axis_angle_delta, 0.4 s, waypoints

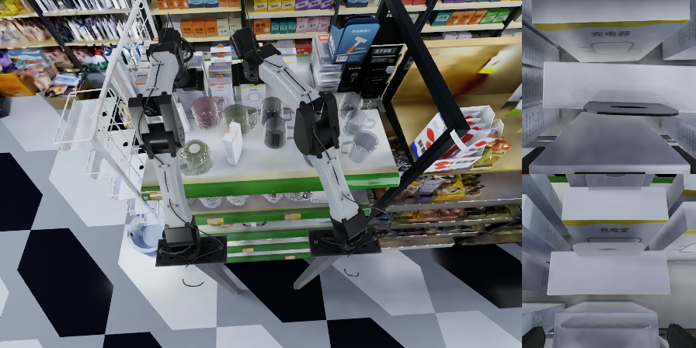R 551 17 152, 63 1 -77, 2 -100 0, 92. L 551 250 116, 42 -1 -91, -1 -100 0, 90. Camera -188 23 827, 47 -2 -88, -6 -100 -1

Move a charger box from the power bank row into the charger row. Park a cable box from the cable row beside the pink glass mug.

right position: 0.0 0.4 0.2; rotation: 0.21 -0.52 -0.83 1.0; gripper: 9.2
left position: 0.0 0.0 0.0; rotation: 0.10 0.56 -0.82 0.1; gripper: 9.2
